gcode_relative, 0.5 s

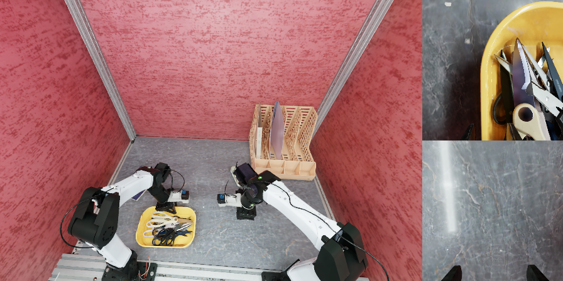R 217 -113 135, -1 23 -97, 100 0 -1, 56. L 237 173 54, -17 -41 -90, -98 -2 20, 29. Camera -86 -17 862, 69 5 -72, 7 -100 0

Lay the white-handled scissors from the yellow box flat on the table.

T1 G91 G1 X0.4 Y2.7 Z-0.2 A0.2 B-0.1 C-0.1 S56.3
T2 G91 G1 X10.1 Y50.6 Z64.0 A0.5 B-0.2 C0.6 S29.8
